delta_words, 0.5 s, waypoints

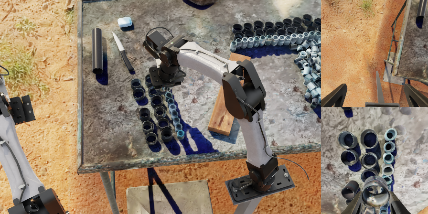R 10 1159 786, -14 98 16, 96 9 28, 42. L -403 959 550, -14 89 44, 95 0 31, 92. Camera 1255, 0 86 52, 100 0 0

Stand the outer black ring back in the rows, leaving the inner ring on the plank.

R left 75 down 18 near 26 tipnear 1 cw 1 tipright 2 close 7 L right 0
